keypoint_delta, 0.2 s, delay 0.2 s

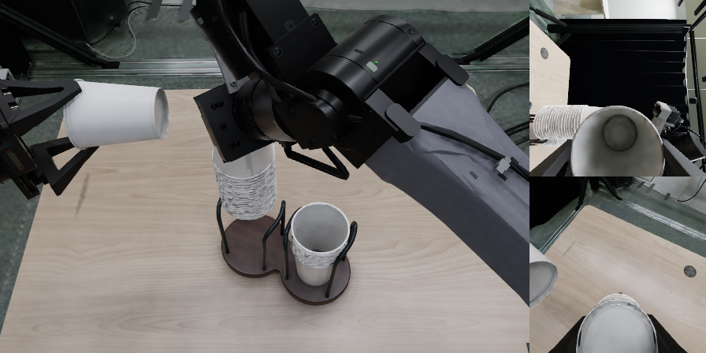R -41 403 358, -34 72 60, 87 -1 50, 51. L -211 401 354, 83 0 56, 0 -100 1, 75. Camera 718, -2 83 56, 100 3 0

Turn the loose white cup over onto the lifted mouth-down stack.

R501509498501497504493498500 L500500500500505500500496500
